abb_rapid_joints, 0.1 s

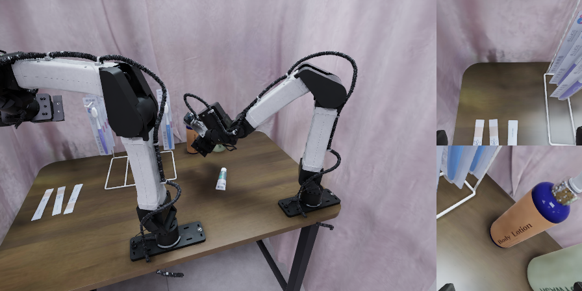R joints 55 89 46 8 36 -14, 316 46 131, 86 20 -47, 45 -72 53, 84. L joints 63 91 96 -60 47 49, 279 507 300, 83 1 -56, 0 -100 -2, 94. Camera -458 237 559, 82 -27 -50, -32 -95 0
T_ROB_R: MoveAbsJ [55.2,89.4,46.0,8.3,36.4,-14.0], vmax, fine, tool0;
T_ROB_R: g_MoveTo 84.4;
T_ROB_L: MoveAbsJ [63.3,91.3,95.5,-59.6,47.3,48.5], vmax, fine, tool0;
T_ROB_L: g_MoveTo 94.0;

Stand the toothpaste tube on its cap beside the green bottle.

T_ROB_R: MoveAbsJ [55.7,86.4,45.1,1.7,31.4,-26.0], vmax, fine, tool0;
T_ROB_R: g_MoveTo 83.8;
